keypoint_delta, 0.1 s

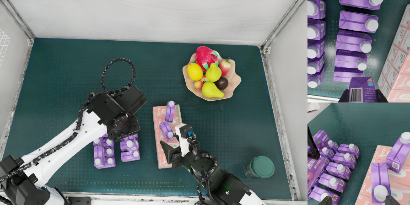R 67 734 178, -55 44 71, 83 26 49, 57. L -80 752 211, 10 99 5, 94 -12 31, 29. Camera 907, 1 92 39, 100 -2 0

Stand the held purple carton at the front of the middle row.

R514524480514480527511451524 L505511479469505514475495527
